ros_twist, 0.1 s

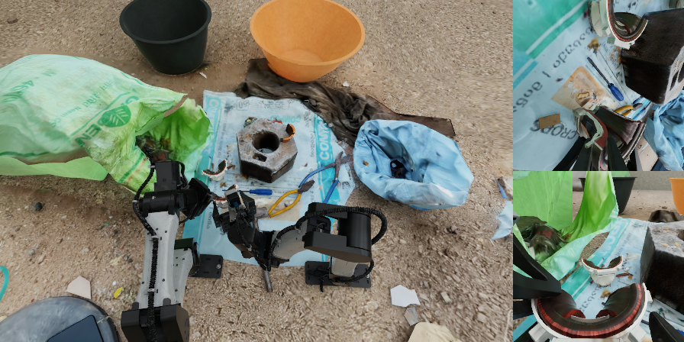R 184 124 112, 87 45 -17, 46 -89 -1, 84. L 179 176 133, 47 -43 -77, 63 -46 63, 14. Camera -159 35 894, 50 1 -87, 6 -100 2

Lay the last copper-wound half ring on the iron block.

right_twist: {linear: {x: 0.023, y: 0.014, z: -0.003}, angular: {x: 0.00, y: 0.00, z: 0.00}}
right_gripper: {position: 0.084}
left_twist: {linear: {x: 0.000, y: 0.000, z: 0.000}, angular: {x: 0.00, y: 0.00, z: 0.00}}
left_gripper: {position: 0.000}
